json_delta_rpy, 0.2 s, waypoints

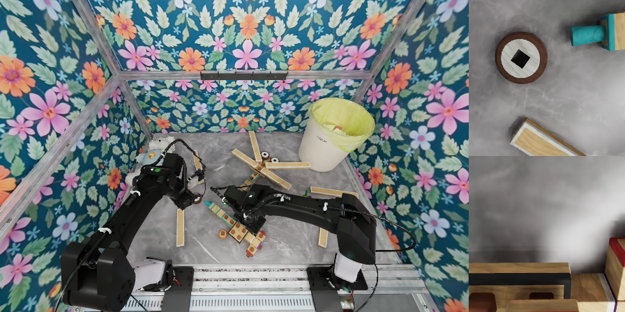R 172 6 78, 0 3 -100, -64 -77 -2, 30. L 265 251 135, 20 -14 -97, -72 -69 -5, 58. Camera -46 62 799, 62 0 -78, 0 -100 0

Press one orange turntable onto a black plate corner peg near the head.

{"right": {"position": {"x": -0.2, "y": 0.1, "z": -7.2}, "rotation": {"roll": -1.1, "pitch": 0.9, "yaw": 0.0}, "grip": 0.00}, "left": {"position": {"x": 0.1, "y": 0.0, "z": 0.1}, "rotation": {"roll": 0.1, "pitch": 0.0, "yaw": 0.0}, "grip": 0.66}}
